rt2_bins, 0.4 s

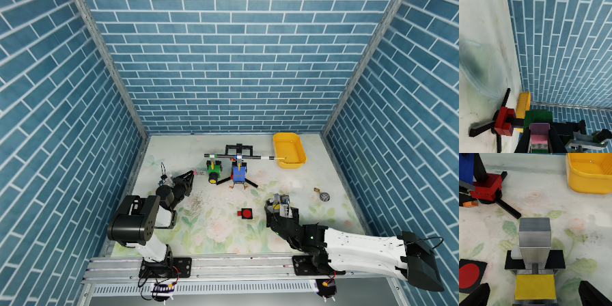R 198 -157 93, 84 11 -53, 13 -99 0, 87. L 361 226 130, 90 -44 -5, 8 4 100, 17. Camera -127 61 877, 64 -2 -77, -2 -100 1

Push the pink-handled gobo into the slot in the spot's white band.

0 128 128 128 128 128 128 10 128 125 128 128 128 128 255
